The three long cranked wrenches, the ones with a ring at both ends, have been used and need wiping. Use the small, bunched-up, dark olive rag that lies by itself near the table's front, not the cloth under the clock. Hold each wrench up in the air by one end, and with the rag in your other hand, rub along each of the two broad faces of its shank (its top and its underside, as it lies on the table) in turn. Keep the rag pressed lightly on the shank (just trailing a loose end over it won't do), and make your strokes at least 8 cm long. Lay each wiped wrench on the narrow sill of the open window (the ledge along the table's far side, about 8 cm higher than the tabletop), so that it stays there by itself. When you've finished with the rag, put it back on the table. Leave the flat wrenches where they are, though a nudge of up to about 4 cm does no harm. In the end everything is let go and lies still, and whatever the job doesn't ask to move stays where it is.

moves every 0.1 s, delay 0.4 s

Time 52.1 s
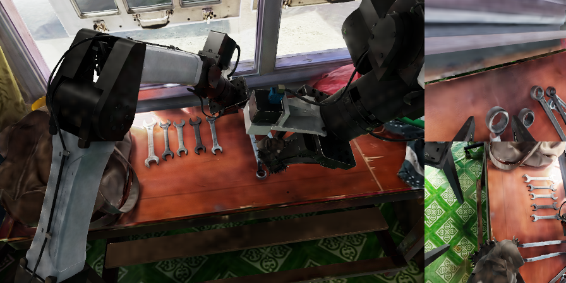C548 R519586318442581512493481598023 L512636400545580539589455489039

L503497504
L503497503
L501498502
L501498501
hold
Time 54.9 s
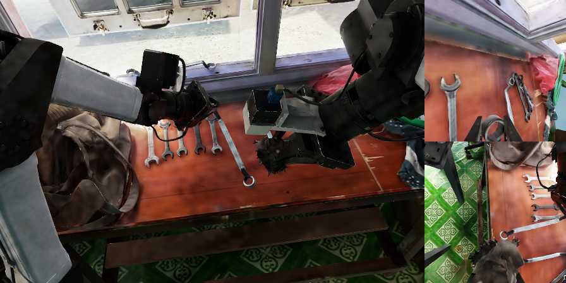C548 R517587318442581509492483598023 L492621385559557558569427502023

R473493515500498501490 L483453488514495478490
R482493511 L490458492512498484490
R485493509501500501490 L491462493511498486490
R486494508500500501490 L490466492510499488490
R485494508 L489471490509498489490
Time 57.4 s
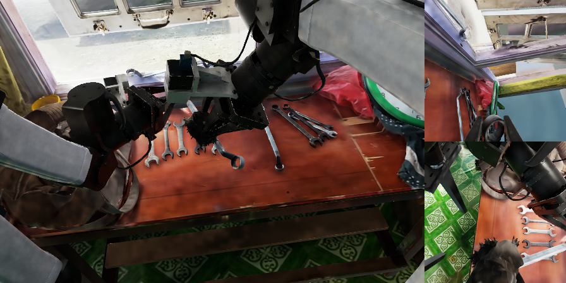C548 R493585331440580498478486597023 L475600374563510577524403493023

R491527493
R489535490
R499525495
R508510504504501501490
R516502506505501502490
R521501503504501502490
R514502507503500501490
R505502513
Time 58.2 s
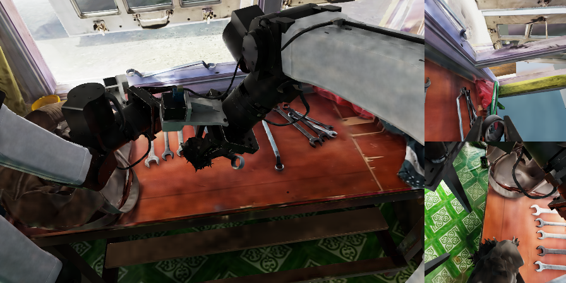C548 R490596328442581493476491597023 L475600374562510577524403493023

R494502524
R488503535
R487504536
R487504535
R486504535 L501498500
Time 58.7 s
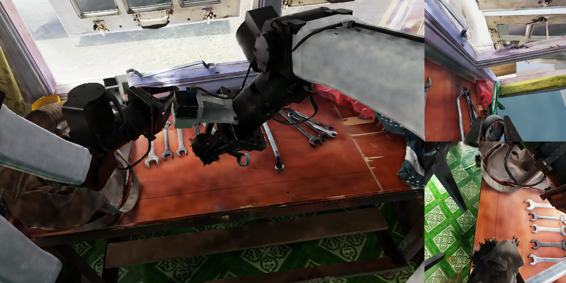C548 R493597333440580497478487597023 L475600374562511578524403494023

R487505533 L502498500
R486506532 L501498500
R487506531 L501498500
R491505524 L501498500
R495505514497501498490 L501498500
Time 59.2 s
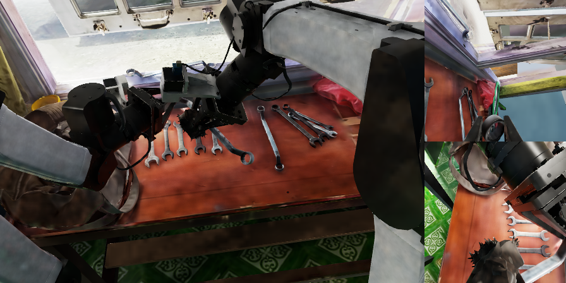C548 R486598349439579498478485596023 L475601374562511578525403494023

R509506493497501498490 L501498500
R519506480498501498490 L501498500
R526505468 L501498500
R530499460 L500495501
R530496464 L498495503503498500490
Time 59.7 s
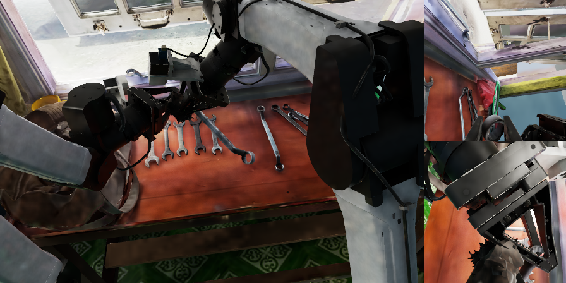C548 R480599359439579498477484596023 L475601374562511578525403494023

R531495466 L498496503502498500490
R531496465 L498497503
R530497466 L498499502
R529497466 L499500502
R527496465
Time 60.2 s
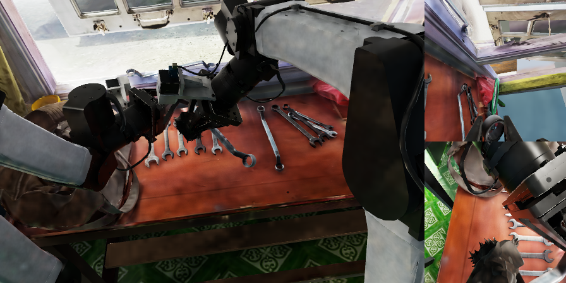C548 R486600347439579496477487596023 L476601373564511576524403494023

R521497471
R515496479
R504499499
R498503514
R490504528
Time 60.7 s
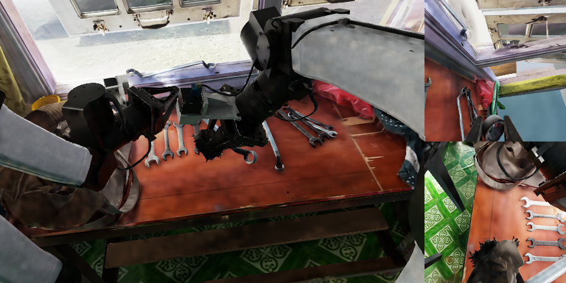C548 R495599334440580497478487597023 L475600374563510577525403493023

R485504537
R485503534 L501502499
R483503533 L502502498
R483503534 L502501498
R484503532 L502501498
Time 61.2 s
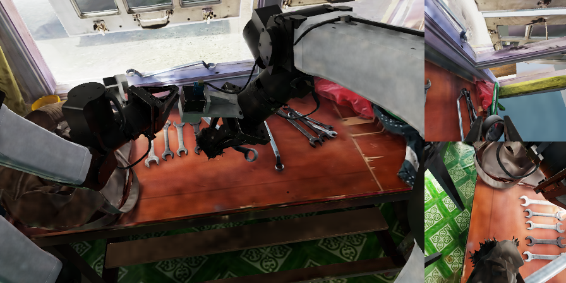C548 R494599338440580498478486597023 L475600374562510578525403493023

R484504531 L501500498
R485505530497501498490
R489504523497501498490
R494505512497501498490
R509506492497502497490
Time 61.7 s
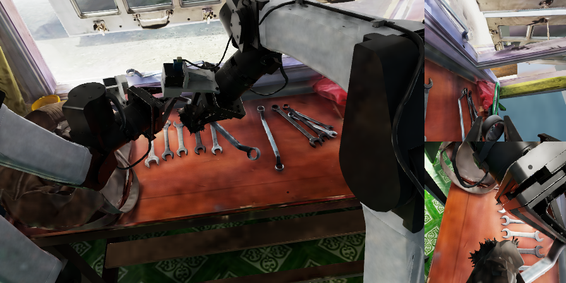C548 R486599353439579499477484596023 L475601374562511578525403494023

R520507480497502498490
R528506468498502498490
R533501461 L498495502503498500490
R533497466 L497495503503497500490
R534495469 L497495503503497500490
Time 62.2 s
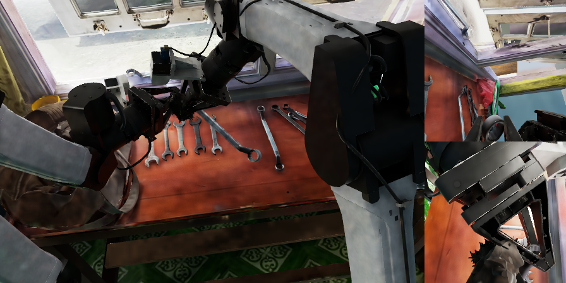C548 R481600359439579498477484596023 L476601373563512576525403495023

R534497468 L497498502502498500490
R532499468 L498500501
R531499466 L499502500
R529498465 L500504500
R522497471 L500505500
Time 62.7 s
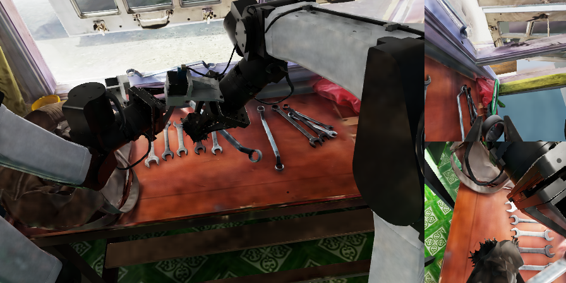C548 R489600346439579497477487596023 L476600373563511577525403493023

R515495479 L500506499
R497488490 L500506499
R484483496 L500506499
R497470510 L501506499
R514460523 L501506499
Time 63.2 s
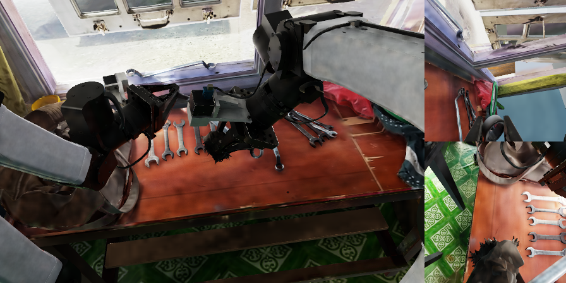C548 R498599334440580498479486597023 L475599374563509577524403491023

R532481527 L500506500
R539504520495500499490 L500506500
R532519506493497499490 L500506500
R525524505495495501490 L500505500
R521523507498494502490 L500505500
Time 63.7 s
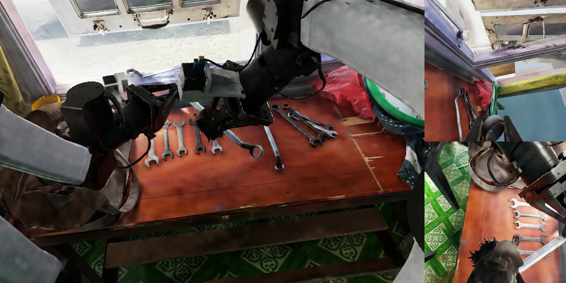C548 R498589341439579503479480596023 L475599374563509578524403491023

R519522508500495503490 L500504500
R513516505500496503490 L500503500
R503515499502494504490
R495516494502493505490
R491518491501493506490
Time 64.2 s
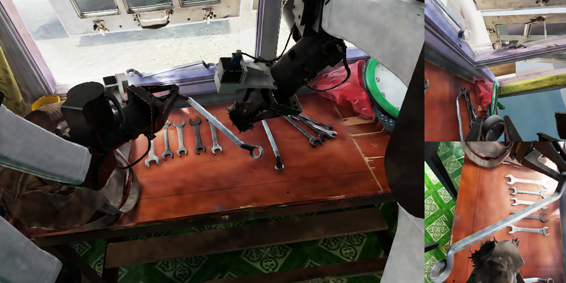C548 R511597349442582500479486597023 L475600374563510577525403492023

R490516492501494505490
R490513493502495505490
R491510494502495505490
R493509493501495505490
R493507493501496505490
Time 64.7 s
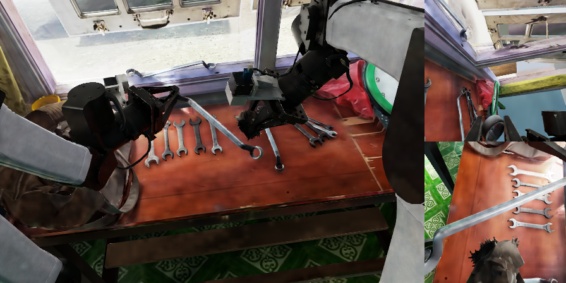C548 R513603350442581499476483596023 L475600374563510577525403493023

R492509492500496505490
R493508491499496504490
R494504492500496504490
R495502493499497504490
R496503492498498504490
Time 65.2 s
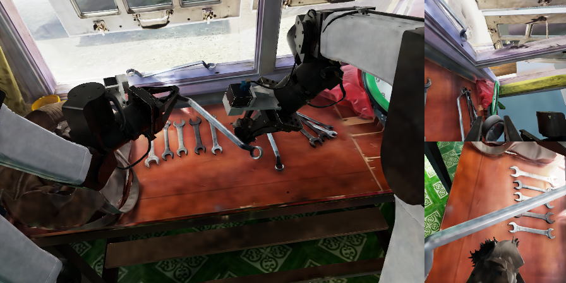C548 R511608350440580500472480594023 L475600374563510577525403493023

R496502491498498503490
R496502491497498503490
R497501492498498503490
R498499495
R499500495
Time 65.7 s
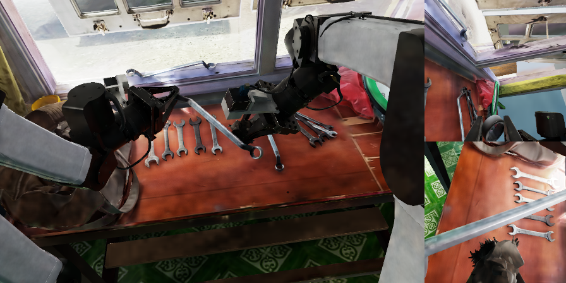C548 R511609350440580500471478593023 L475600374563510577525403493023

R500499497
R501499498
hold
hold
hold
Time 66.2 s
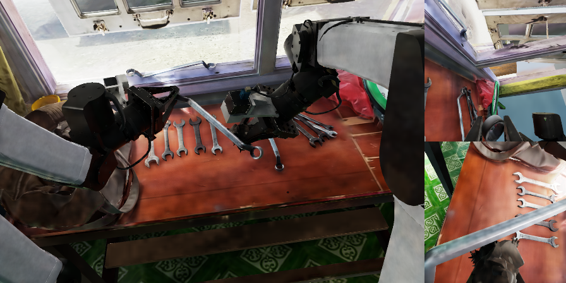C548 R509609348437578498470478593023 L475600374563510577525403493023

hold
hold
R494496498
R487492495
R486489490
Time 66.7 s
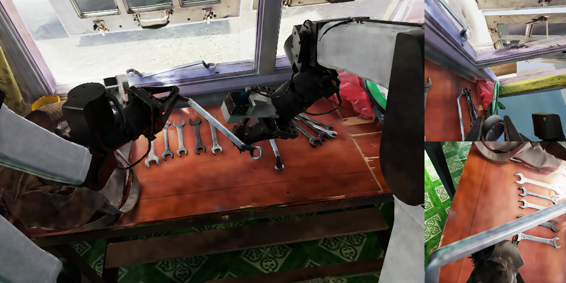C548 R509609348437578497470479593023 L475600374563510577525403493023

R488485489
R490485499
R486487507
R478489520
R471490533503500501490
R470493537
R469497537
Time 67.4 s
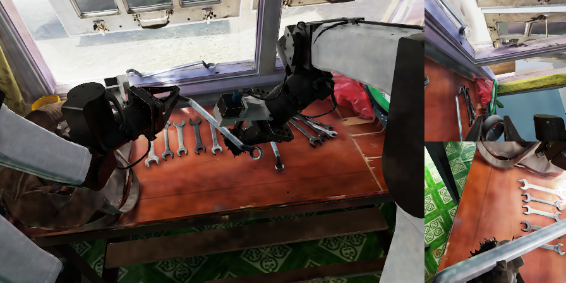C548 R506608345438578495469481593023 L476600373564510576523403493023

R469498536 L501501499
R470497534 L502501499
R471499532 L502501499
R471500531 L501501499
R477500525
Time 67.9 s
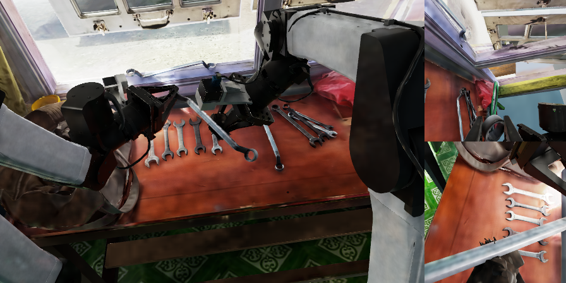C548 R498607356438578497468479592023 L475600374562510578524403492023

R484502517
R496500496 L502501499
R504496483 L502500499
R512495471
R518485468503501501490
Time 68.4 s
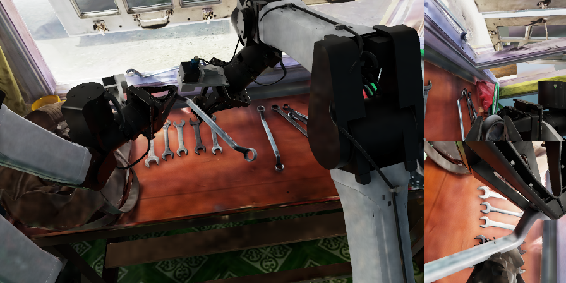C548 R489607368438578497469478592023 L474600374561510578525404493023

R517478476508501503490
R518479477508500503490 L499498501
R518483474507499503490 L498499502
R516486474506498502490 L497499502
R516486473506498502490 L497499502
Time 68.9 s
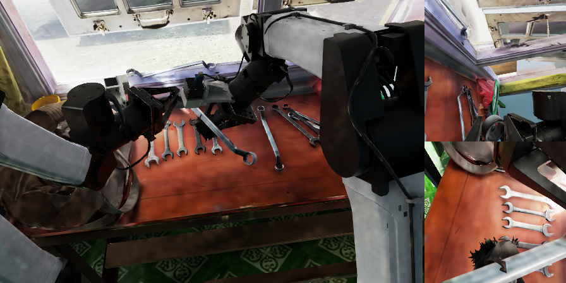C548 R494611357439579492469486594023 L476601373564511576525403493023

R516486473506499502490 L498499502
R512488479505499502490 L499499501
R508490488505499503490 L498499501
R494491506504498502490 L498499501
R483492517503498502490
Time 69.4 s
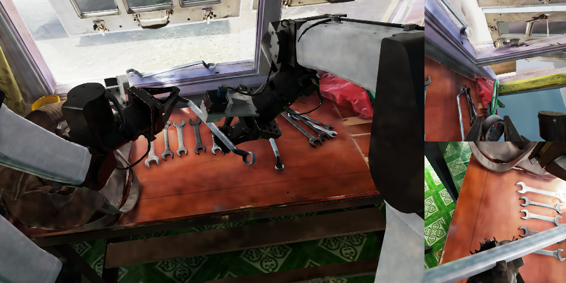C548 R503608345439579494470484594023 L476600373564511576524403493023

R474492530503499502490
R469495540503499502490
R471497538 L502501498
R472497539 L503501498
R472497540 L503501498
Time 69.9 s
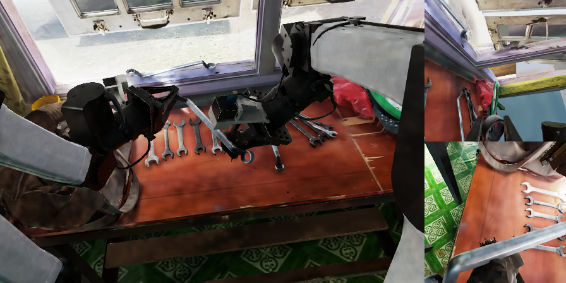C548 R504606342439579496469481593023 L475600374562510578524403493023

R473497537 L502501498
R473499535
R474500533
R479501527
R485502519
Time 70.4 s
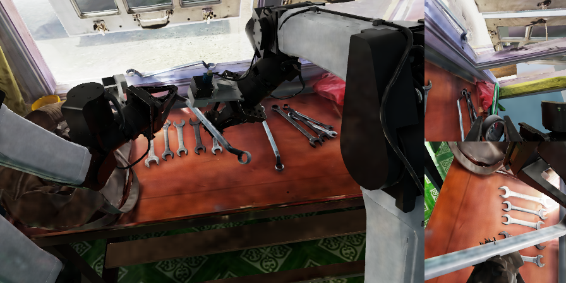C548 R495606357438579497468479592023 L474600374561510578525403493023

R497500496
R503496483
R511495470
R515484467504501502490
R515477475507501503490
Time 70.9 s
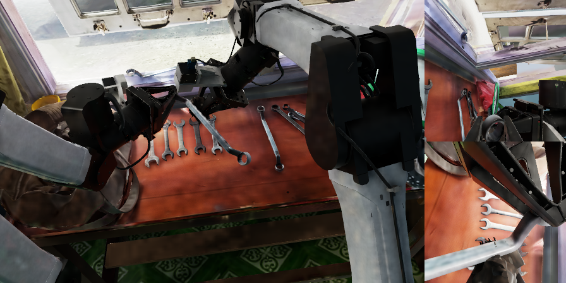C548 R489607367438578497468479592023 L475600374562510578525403493023

R515478477508501503490
R516482475507500503490 L498501502
R514486474506499503490 L498500502
R514486474506499502490 L498500502
R515486474506499503490 L498500502
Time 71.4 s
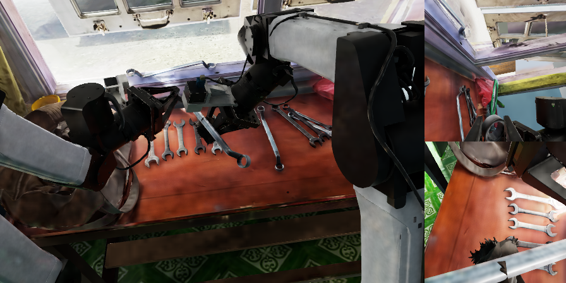C548 R494609353439579492469485594023 L476600373564510576524403492023

R512489481506499502490 L498500502
R508490490506499502490 L498499502
R506498508505498502490 L499499502
R506504517504498502490
R506507522503499502490 L500498501
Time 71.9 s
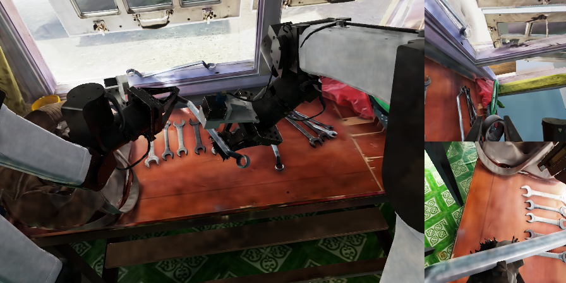C548 R502607340439579494470484594023 L475600373563510577524403493023

R504506520 L501498500
R510492519501503500490 L502497499
R517478518499506499490 L502497499
R516478517499505499490 L502497499
R510489509498503499490 L502497500
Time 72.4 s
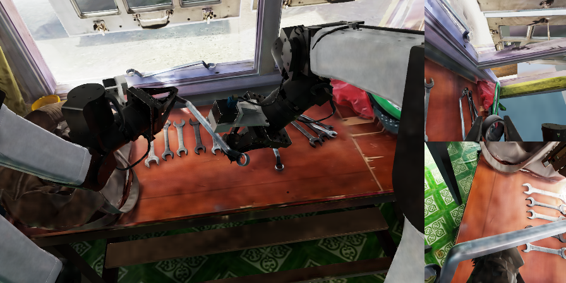C548 R505608341438578495469481593023 L474601374561511578525403494023

R504501501497501498490 L501498500
R500505500497500499490 L501498500
R500504502 L501498500
R500504503 L502498500
R500502504 L501498500
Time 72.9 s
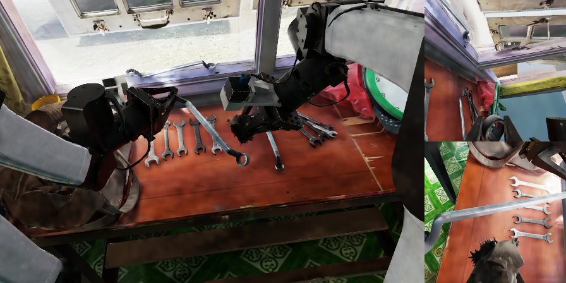C548 R510602346438578499474481595023 L474601374561511578525403494023

R500500504 L501498500
R500498503 L500498501
R500499502 L500498501
L500498501
hold
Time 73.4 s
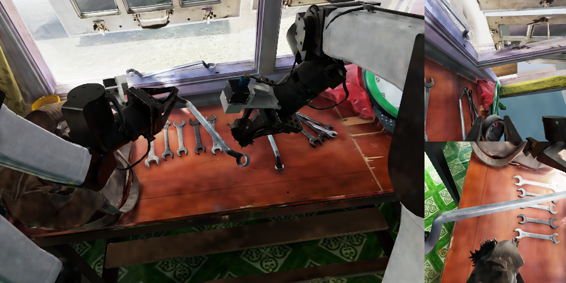C548 R510603346438579497474484595023 L475601374562511578525403494023

hold
hold
R509488496500502498490
R518477492499505497490
R520474490498505497490
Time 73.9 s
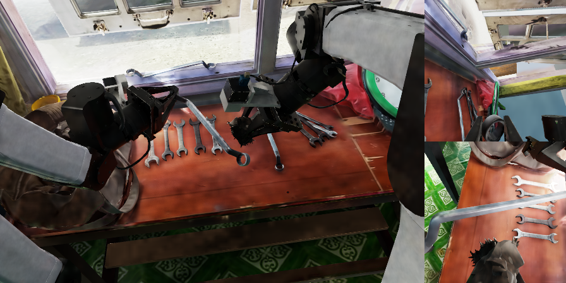C548 R510603346438578497474483595023 L475600374562510578525403493023

R519471478500507498490
R515469466501507498490
R511473463501507499490
R510478459500508499490
R510485458499509499490
R510491461498509499490
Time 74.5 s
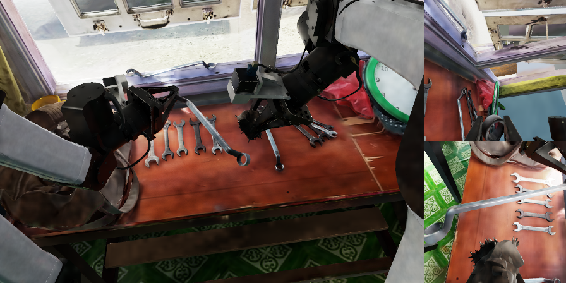C548 R514597344440580499478484596023 L475600374562510578525403493023

R510491460499510499490 L498501506496495501490
R510492458500510499490 L495503513492490503490
R510496461499510499490 L494504515490488504490
R508497475499508499490 L491506517486484505490
R506501488498506499490 L488509519484481506490
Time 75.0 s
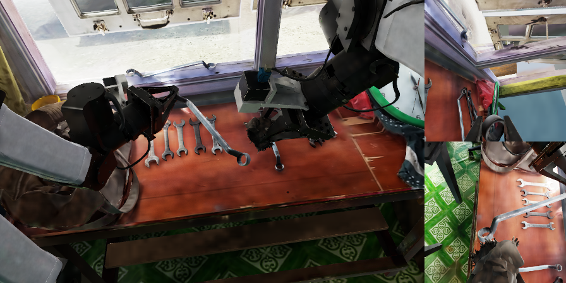C548 R516588329440580507484480597023 L475600374562510578525403493023

R504506496497504499490 L485512522481478507490
R504507497497503499490 L483515523480477508490
R504506497497503500490 L481517521478476509490
R504506497497503500490 L481519520478476509490
R503505497 L480524519476475509490
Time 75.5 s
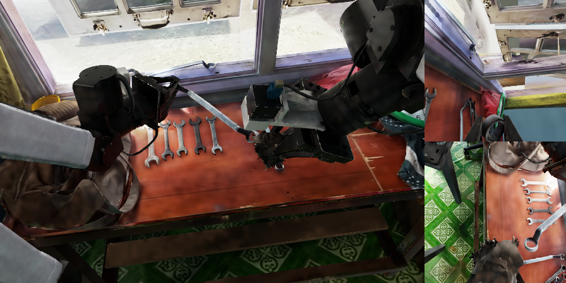C548 R518584319442580512490478597023 L474599381551521584529405506023

R501502498 L479530517475475510490
L479531515475475510490
R500498499 L478528514476476510490
R500498500 L478525512476476510490
L478523511476476511490
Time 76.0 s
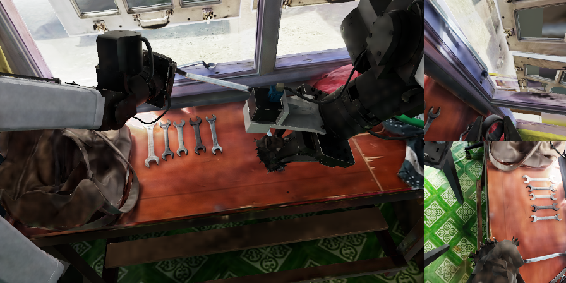C548 R519586318442581511493481598023 L471598392526540588531410531023

L478523509476476511490
L478523506476476511490
L477525504475476512490
L476524502475476512490
L476527500477479512490
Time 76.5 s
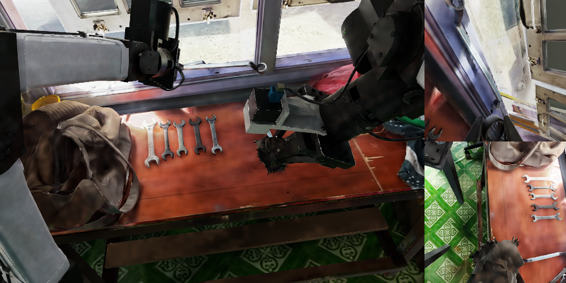C548 R519586318442581511493481598023 L468602403500560580525422558023

L476529496478482511490
L477526488481487510490
L480525487485491509490
L482522488489494508490
L483519494492495507490
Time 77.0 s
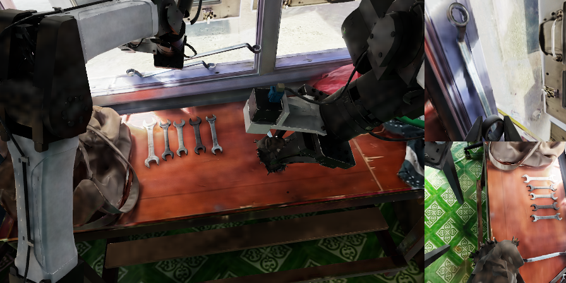C548 R519586318442581512493481598023 L466605414478573565512437576023

L484516497493496507490
L484514497494496506490
L484512497495496506490
L485512497495496505490
L486513497496496505490
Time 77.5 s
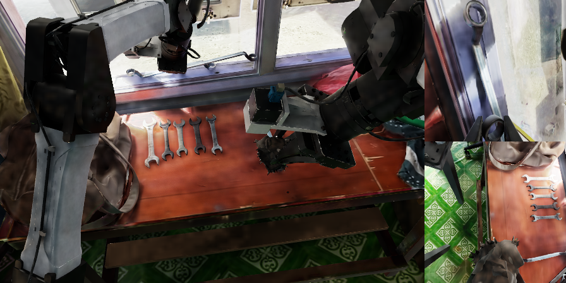C548 R519586318442581512493481598023 L465611414472579555510445583023

L486514497496497505490
L487511495496497505490
L488509495496498505490
L488509494496498505490
L488509493495498505490
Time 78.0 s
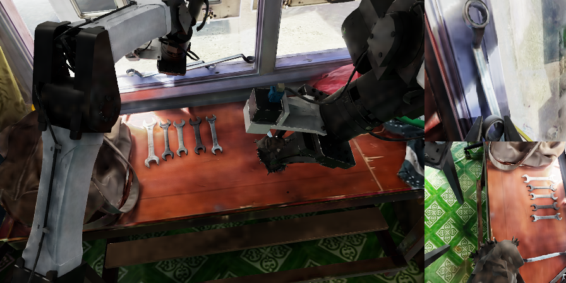C548 R519586318442581512493481598023 L464614416470579553509447584023

L488509493495498505490
L488509493495498505490
L489507493496498505490
L491505494496498504490
L494503495497499503490
L497502496
